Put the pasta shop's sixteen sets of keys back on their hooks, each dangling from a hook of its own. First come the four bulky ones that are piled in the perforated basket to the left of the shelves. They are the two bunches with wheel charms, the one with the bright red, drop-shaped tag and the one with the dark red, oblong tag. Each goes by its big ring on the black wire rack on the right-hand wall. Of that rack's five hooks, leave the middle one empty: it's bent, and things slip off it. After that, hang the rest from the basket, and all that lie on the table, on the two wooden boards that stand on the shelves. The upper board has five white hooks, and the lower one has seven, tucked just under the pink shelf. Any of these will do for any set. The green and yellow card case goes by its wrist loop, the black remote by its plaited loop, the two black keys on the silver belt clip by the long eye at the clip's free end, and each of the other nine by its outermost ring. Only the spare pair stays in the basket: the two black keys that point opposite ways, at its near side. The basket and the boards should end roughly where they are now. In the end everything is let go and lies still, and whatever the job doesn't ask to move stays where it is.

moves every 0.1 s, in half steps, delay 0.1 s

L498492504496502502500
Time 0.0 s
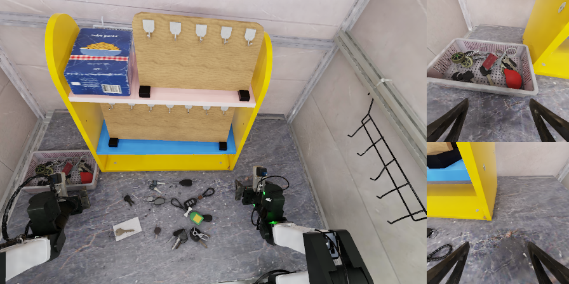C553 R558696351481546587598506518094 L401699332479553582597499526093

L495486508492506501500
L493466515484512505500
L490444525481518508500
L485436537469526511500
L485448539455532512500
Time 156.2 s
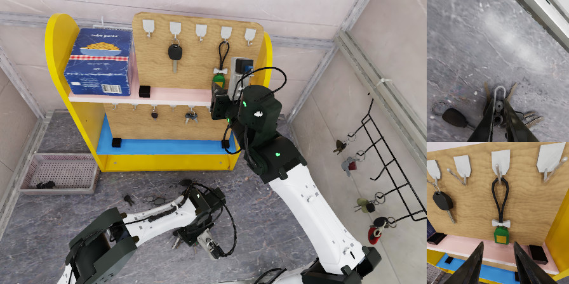C553 R516595367472513595596506527048 L514709297516597480427498432015

hold
L506460505507500493500
L513418511514500483500
L515396511518500477500
L517378514520500474500
L515356511525500468500
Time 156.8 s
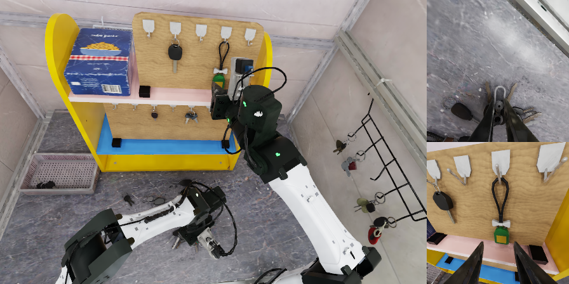C553 R516595367472513595596506527048 L515704298520596483427504432015

L509350509525500468500
L507358541531480465500
L504368573537460463500
R506496476 L491404606537436467500
R514494453 L475436630535418471500
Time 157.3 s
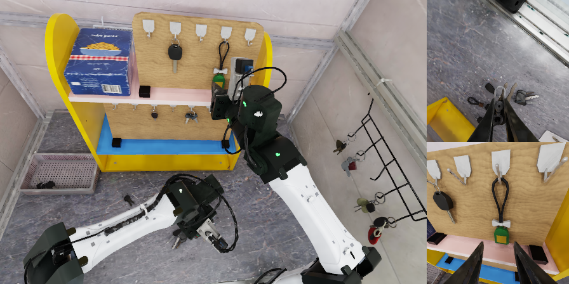C553 R516595367472513595596506527048 L517680304540591503438530427015

R534516437492502501500 L464450637531408471500
R548540430482504500500 L460446641531404469500
R564598461464510503500 L460416639536404457500
R575648494446516503500 L456390639541404449500
R581690513431520506500 L448370632545406442500
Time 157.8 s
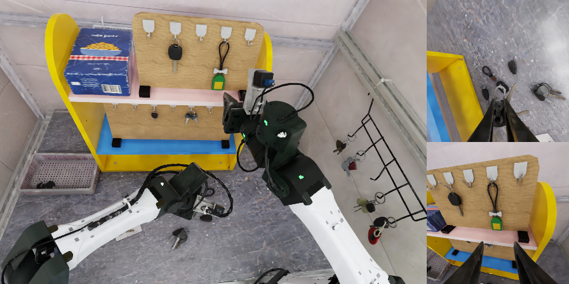C553 R526597356473516595596512525048 L508679325539585534485543411015

R587708512423522509500 L443358628546406438500
R577710491418522517500 L433354619546408432500
R571698472418526525500 L426352612546410430500
R544694460415532533500 L415348599549412426500
R524698454411540534500 L410342591551412422500
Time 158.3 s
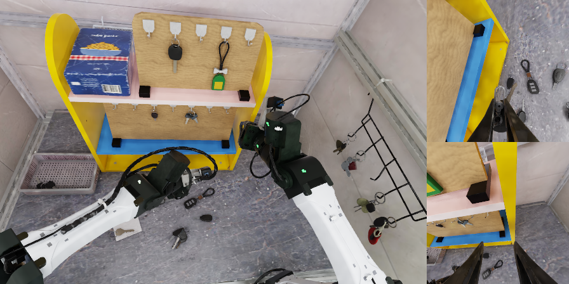C553 R541626358484550585597525503048 L497667341535568564537553424015

R490708453407548532500 L401336578551416418500
R472720453403556526500 L394330569554418414500
R448716447408562514495 L385330556556420412500
R429696440417564503495 L380330544560422411500
R421666435437566490493 L377336527560428411500
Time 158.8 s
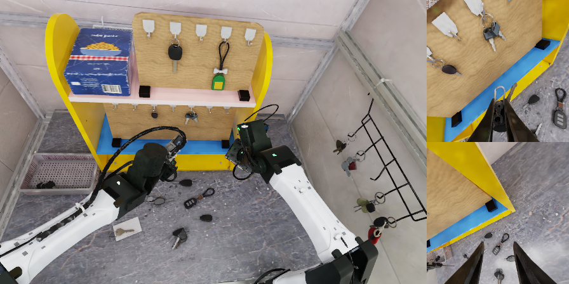C553 R533664352492587549585531458044 L479651354517541590586539466015

R427646435450566480500 L374340517562432411500
R440636429463566467495 L383352512559440417500
R450632425471564459500 L393366509557448425500
R473618423482556454500 L416394517549460440500
R490602425488550453500 L433420526542470453500
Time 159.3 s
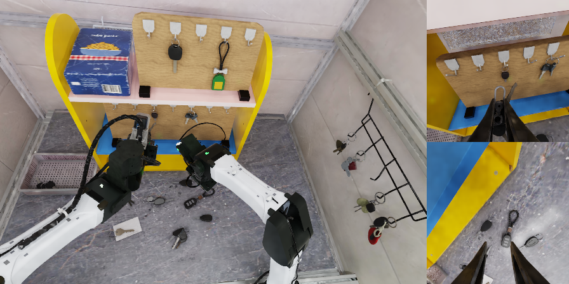C553 R510690342512595529570512430038 L462638360497518598600508501015

R513570439494540457500 L451438530535478465500
R526550454497532462500 L465458533528484476500
R541530465497522466500 L476456520524488482500
R546518474497516470500 L479442508523492484500
R548514478494510471500 L482428498526492482500
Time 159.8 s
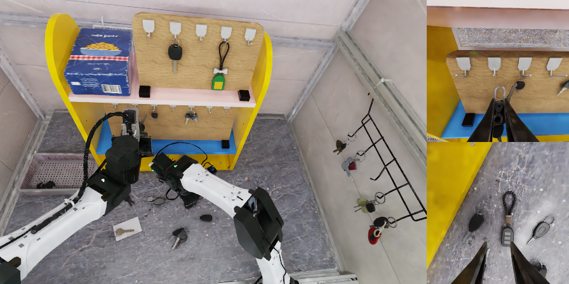C553 R505698336524594526559507420038 L458640365492515599600500508015

R546514478492506471500 L482424496526492482500
R544514478492504471500 L482426496525492484500
R544516478490502471500 L482426496525492484500
R540516477490500475500 L484430497523494486500
R534510479492500479500 L484438495521494488500
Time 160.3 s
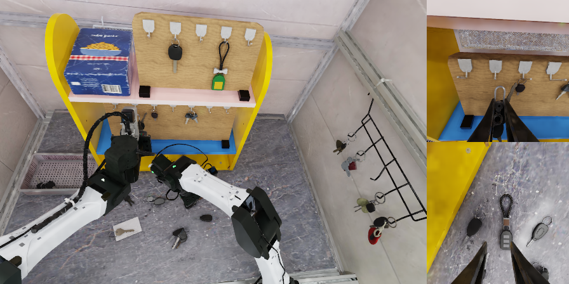C553 R507699336529592526557505418038 L458639366492512599600497509015

R526502482493500485500 L488448495517496491500
R519500486495500490500 L492466495510496495500
R513502489495500494500 L498486498
R506504495
R502504496 L502512500
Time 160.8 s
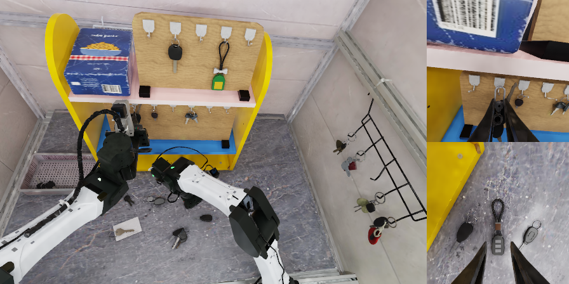C553 R511699334536590523557499418038 L456630365489503599599490512015

R500504498 L504512500
L504512500
L504512500
L504512500
L504512500
L502510500
L502510500
L500510500
L500508500
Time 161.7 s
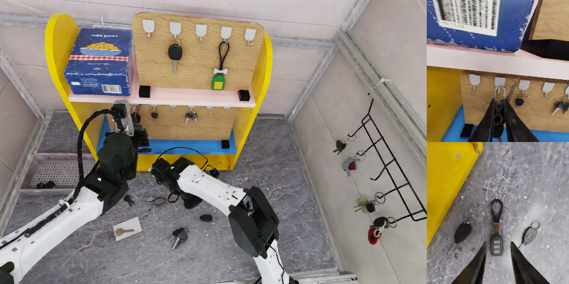C553 R511700334536590523557498418038 L456630365489504599599491512015

L500506500
L500506500
L500504500
L500504500
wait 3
L500504500
hold
L500504500
hold
hold
R504516504 L499510506
R509532509 L499516514
R515548513500498502500 L501518516
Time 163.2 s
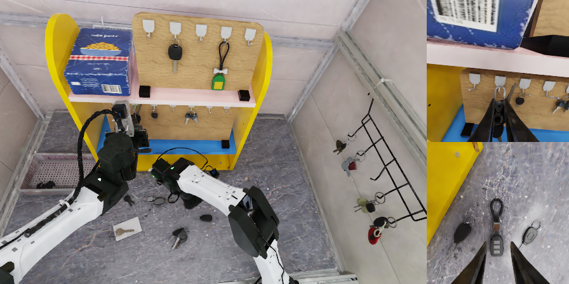C553 R511701334536590523557498418038 L456631365489505599599491512015

R514558519 L500520520
R512552523 L501512516
R508540527 L501500510
R502528522 L501494506506502499500
R502520518 L501494506506502499500
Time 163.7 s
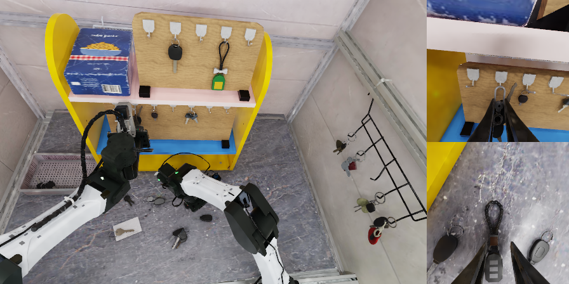C553 R514711335536591522557498418037 L455634367488506599599493513015

R503514514 L501494506
R503508510 L501496506
R503504508 L501498506
R503502506 L502500504
R505502506
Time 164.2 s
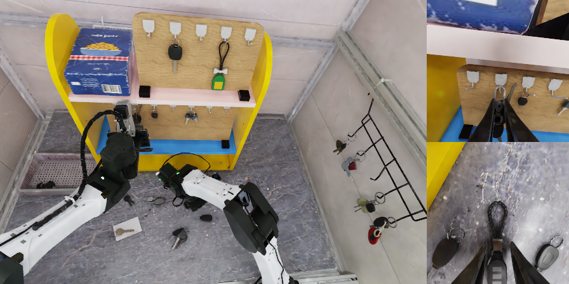C553 R514712336535591523558499418037 L455634367488504599599492512015

R505502506
R506502505
R504502504
R504502504
R506502503
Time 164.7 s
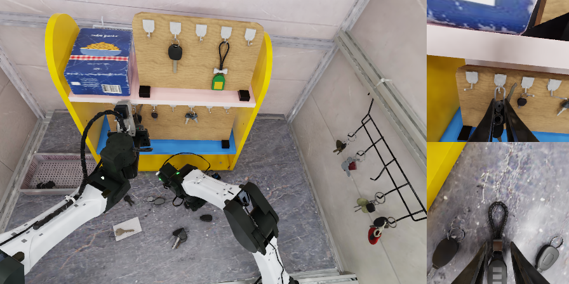C553 R514712336534591523558499419037 L456633368489504599599492511015

R504502504
R504502502
R504502502
R506502503498502500495 L500506504
R504502502498502500495 L499508508
R504502502498500500490 L501510510
R502502498498500500490 L501508510
R498502496498500500490 L501504510
R499502494498500500490 L501500510
